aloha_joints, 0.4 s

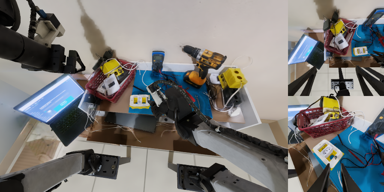R joints 34 81 29 18 -10 -7, 294 3 94, 58 60 -55, 72 -69 0, 27. L joints 13 78 99 -83 5 12, 281 277 314, 48 1 -88, -1 -100 -2, 93. Camera 54 -8 561, 48 9 -87, 11 -99 -5
[0.221, 1.359, 1.729, -1.453, 0.094, 0.206, 1.00, 0.595, 1.411, 0.504, 0.310, -0.178, -0.117, 0.29]

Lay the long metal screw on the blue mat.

[0.221, 1.359, 1.729, -1.453, 0.094, 0.206, 1.00, 0.604, 1.480, 0.533, 0.351, -0.167, -0.112, 0.28]
